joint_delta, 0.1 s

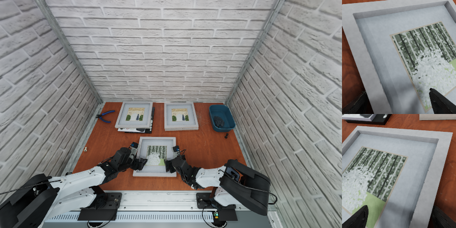R joints 56 84 15 30 17 31, 216 -66 29, 65 46 -61, 39 -89 -25, 87. L joints -36 70 14 9 3 -17, 219 129 26, 51 -44 -74, -41 -88 24, 83. Camera -45 -57 802, 63 -1 -78, 0 -100 1

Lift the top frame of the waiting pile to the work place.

R492512487563477495499 L509525492617523500499
